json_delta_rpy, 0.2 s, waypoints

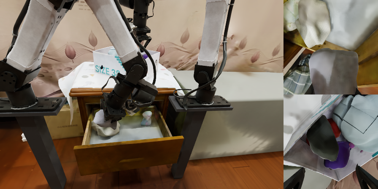R 265 -77 414, 29 1 -96, 91 32 28, 88. L 7 66 185, 15 45 -88, -91 -28 -30, 43. Camera -410 -2 523, 86 -14 -49, -13 -99 6

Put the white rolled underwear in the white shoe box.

{"right": {"position": {"x": 1.5, "y": 0.5, "z": 11.3}, "rotation": {"roll": 1.4, "pitch": -2.3, "yaw": 0.0}}, "left": {"position": {"x": -6.0, "y": -6.2, "z": 12.5}, "rotation": {"roll": -1.3, "pitch": 0.2, "yaw": 0.5}, "grip": 0.40}}
